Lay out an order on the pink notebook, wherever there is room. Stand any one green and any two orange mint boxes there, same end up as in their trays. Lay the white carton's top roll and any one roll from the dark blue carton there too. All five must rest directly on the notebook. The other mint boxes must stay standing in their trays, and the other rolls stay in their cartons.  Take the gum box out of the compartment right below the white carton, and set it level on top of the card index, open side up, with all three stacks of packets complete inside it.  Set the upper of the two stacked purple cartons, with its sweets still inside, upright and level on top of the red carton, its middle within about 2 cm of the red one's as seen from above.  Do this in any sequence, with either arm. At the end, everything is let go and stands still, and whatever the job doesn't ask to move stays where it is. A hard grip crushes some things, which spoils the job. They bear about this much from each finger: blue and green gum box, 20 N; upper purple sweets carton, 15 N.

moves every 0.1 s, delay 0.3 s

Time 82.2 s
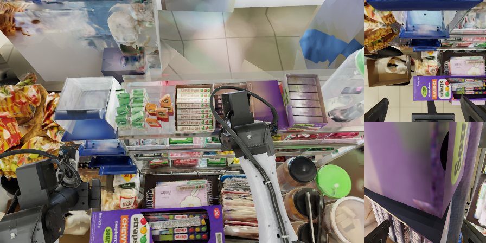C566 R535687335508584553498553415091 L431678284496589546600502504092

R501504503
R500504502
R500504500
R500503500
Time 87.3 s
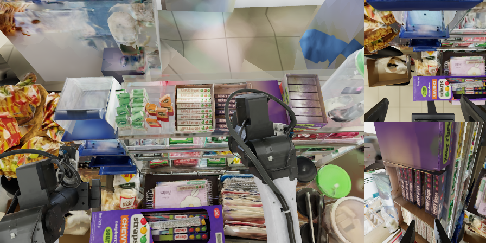C566 R536667326503579561499561421023 L431678284496589546600502504092

R501505501
R502503501
R502502501
hold
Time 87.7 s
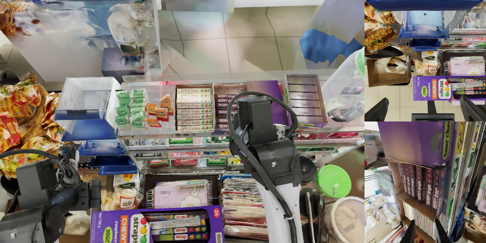C566 R535666325500578562499562422023 L431678284496589546600502504092

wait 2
R499500510
R499500520502500499500
R498507531501500499500
R498515535498500499500
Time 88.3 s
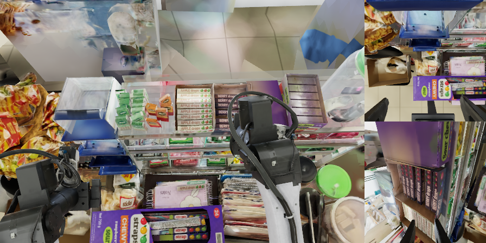C566 R535666325501578562499562422023 L431678284496589546600502504092

R498514528
R498517520496500500500
R498515514495500500500
R499515513495500500500
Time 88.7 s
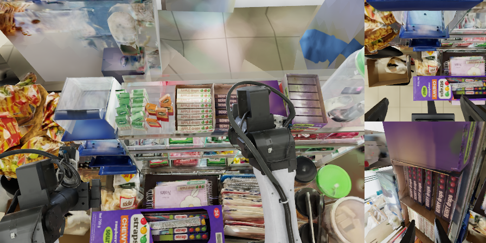C566 R535669334501578562499562422023 L431678284496589546600502504092

R499513511496500500500
R499514508496500500500
R498512506496500500500
R498512506495500500500
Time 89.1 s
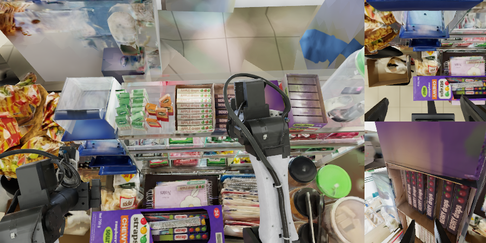C566 R535673338501581559499559419023 L431678284496589546600502504092

R499511506496500500500
R499512507497500500500
R499512506496500500500
R499514506495500500500
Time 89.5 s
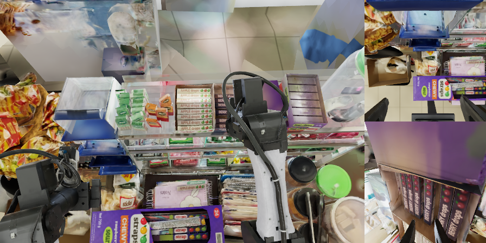C566 R535675338501583556499556417023 L431678284496589546600502504092

R498515507495500500500
R499511506497500500500
R499507505
R499504503
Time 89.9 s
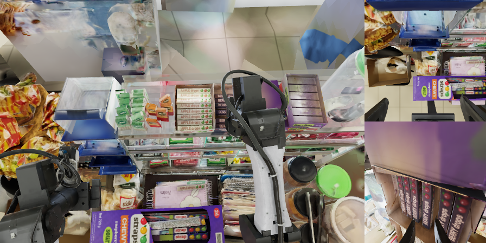C566 R535677339501585553499553415023 L431678284496589546600502504092

R499504503
R499504503
R499505503
R499506502
R499506502
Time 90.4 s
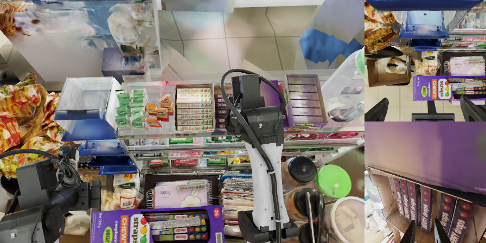C566 R535678339501585553499553415023 L431678284496589546600502504092

R499505502
R500503501
hold
R500496499
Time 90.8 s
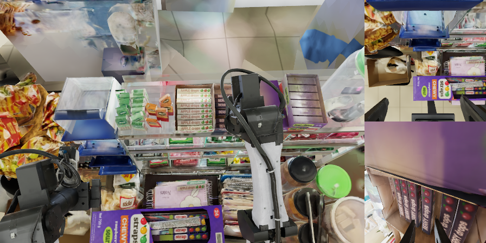C566 R535680340501586551499552414023 L431678284496589546600502504092

R500497499
R500496499
R500497499
R500497499
R500497499
R500497499
R500497498
R500497498
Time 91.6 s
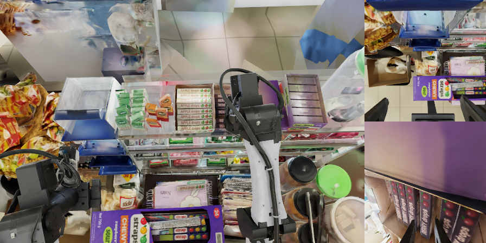C566 R535680340501586551499551414023 L431678284496589546600502504092

R500497498
R500497498
R500498498
hold
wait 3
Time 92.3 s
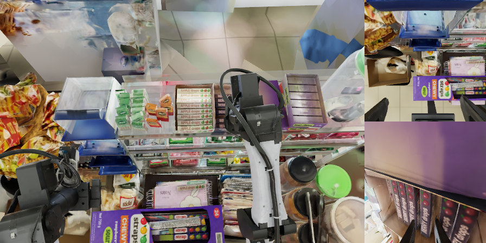C566 R535680340501586551499551414023 L431678284496589546600502504092

hold
hold
hold
hold
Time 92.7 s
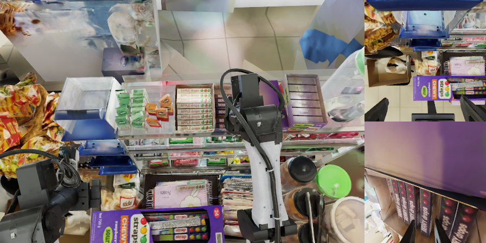C566 R535679340501586552499552414023 L431678284496589546600502504092

R500503501499500500500
R500507501498500500500
R500509502
R500512502497500500500
R500507500
R501505500
R501507500
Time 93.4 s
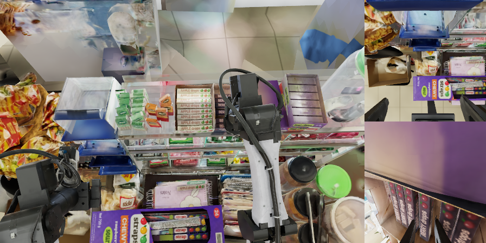C566 R535682340501587550499550413023 L431678284496589546600502504092

R501507500
R501507499
R501508501
R501509501
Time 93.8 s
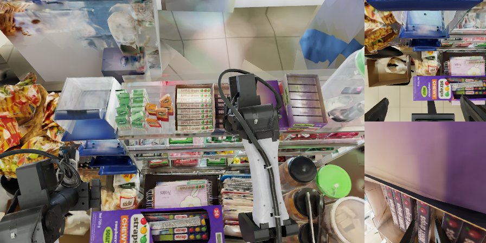C566 R535683341501586551499551414023 L431678284496589546600502504092

R501508501
R501508500
R501508500
R501508500
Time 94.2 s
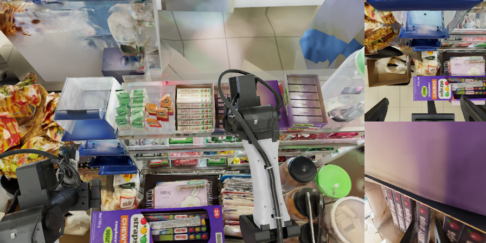C566 R535683341501586551499551414023 L431678284496589546600502504092

R501508500
R501508500
R501507500
R501507500
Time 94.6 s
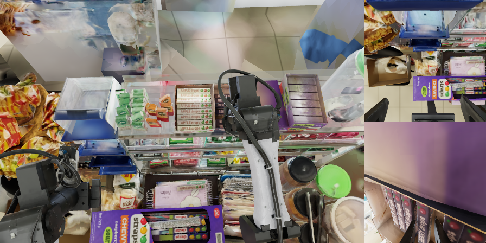C566 R535683341501586551499551414023 L431678284496589546600502504092

R501507500
R501507500498500500495
R501507500498500500495
R501507500498500500494
R501506501498500499495
R501506501498500499495
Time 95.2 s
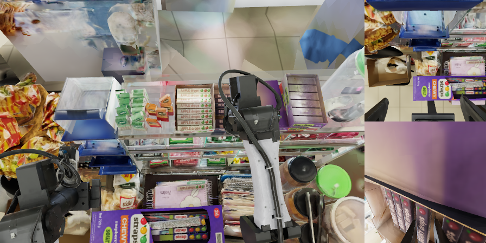C566 R535683341501586551499551414021 L431678284496589546600502504092

R501501499499500500507
R501494498501500500500
R502484494504500500500
R503474490506500501500
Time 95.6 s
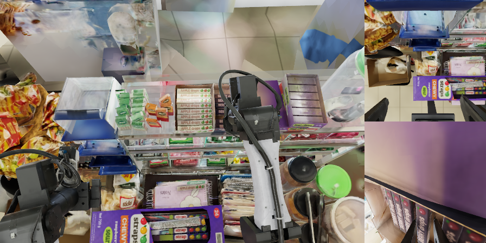C566 R535683341500586551498551414021 L431678284496589546600502504092

R504459483510500501500
R504445478514500502500
R503448481514500502500
R502460487511500501500
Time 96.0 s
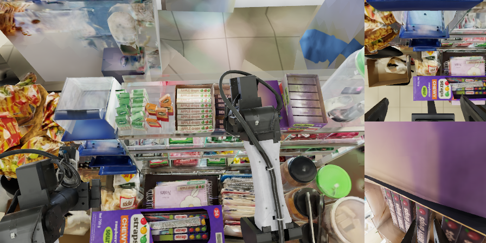C566 R535683340500586551498551414021 L431678284496589546600502504092

R501477494507500501500
R500486498504500500500
R500486498504500500500
R500485499505500500500
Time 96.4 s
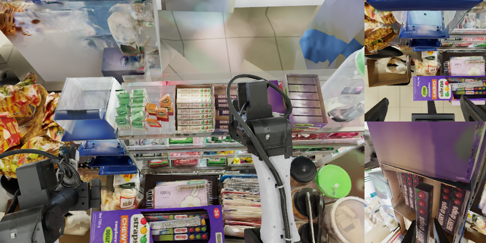C566 R536672335499582558498558418021 L431678284496589546600502504092

R500485500505500500500
R500487500505500500500
R500488500504500500500
R500492499
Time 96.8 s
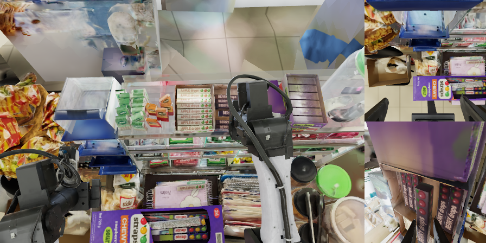C566 R536672335499582558498558418021 L431678284496589546600502504092

R500494498
R500499498
hold
hold
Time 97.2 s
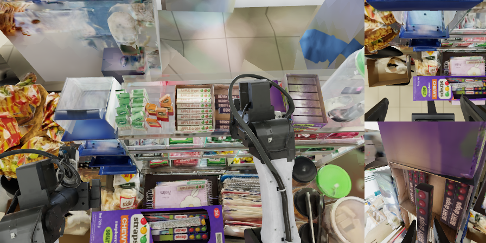C566 R536669336499579561497561421021 L431678284496589546600502504092

hold
R498500487
R495499477
R493498466
R488499462
R487503461
R487508462
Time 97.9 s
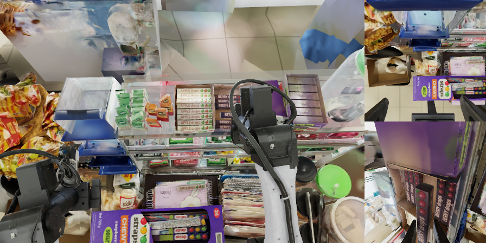C566 R536668329500579561498561421021 L431678284496589546600502504092

R487511464
R487513463497502501500
R491511476497502501500
R490521482496502500500
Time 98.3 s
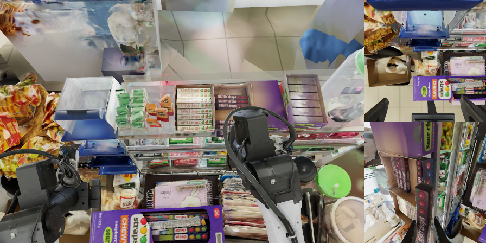C566 R531667313499579562499562421021 L431678284496589546600502504092

R487534482494501499500
R483541479492500499500
R488530486494501500500
R489532492494501500500
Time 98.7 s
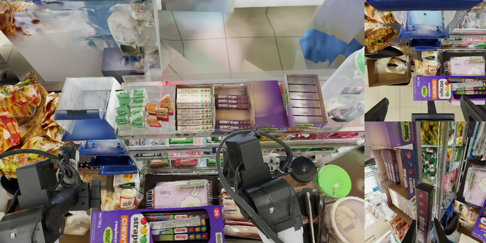C566 R528669305499579561499561421021 L431678284496589546600502504092

R488538496494500500500
R486549494491499499500
R488539495493500499500
R488538495493499499500
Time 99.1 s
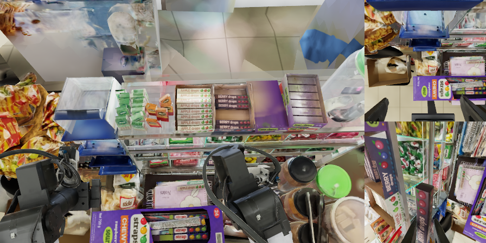C566 R524678300498582557501557418021 L431678284496589546600502504092

R486540494493499499500
R486548492491498499500
R488539494492499499500
R488539494492499499500
